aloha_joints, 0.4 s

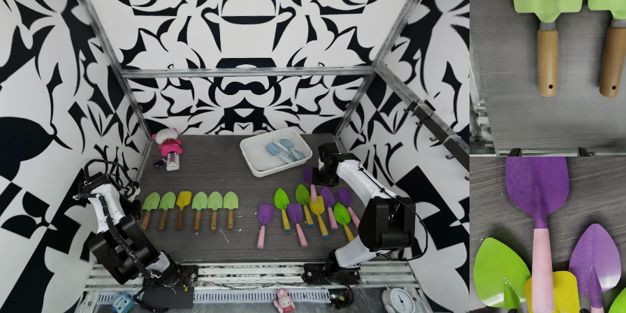R joints 1 92 71 -55 8 12, 340 -321 117, 24 -13 -96, -22 -97 8, 41. L joints 41 81 66 -72 2 42, 187 459 127, 4 0 -100, -1 -100 0, 38. Camera -120 64 884, 63 -1 -78, -1 -100 0
[0.710, 1.421, 1.144, -1.253, 0.035, 0.729, 0.40, 0.025, 1.604, 1.246, -0.968, 0.144, 0.217, 0.43]

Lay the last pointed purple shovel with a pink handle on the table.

[0.710, 1.421, 1.144, -1.253, 0.035, 0.729, 0.39, 0.036, 1.583, 1.271, -1.004, 0.147, 0.217, 0.44]
